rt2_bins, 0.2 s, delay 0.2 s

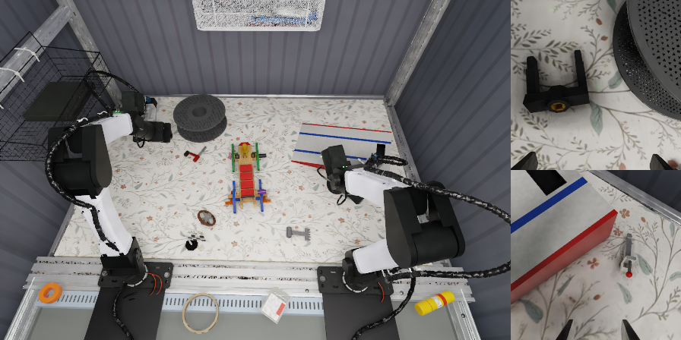R 273 -361 58, 38 -62 -69, -81 -59 8, 35. L 471 328 63, 54 -7 -84, -4 -100 5, 83. Camera -189 -47 818, 56 3 -83, 3 -100 -1

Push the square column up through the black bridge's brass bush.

0 129 123 123 127 124 125 158 131 130 122 128 126 130 24
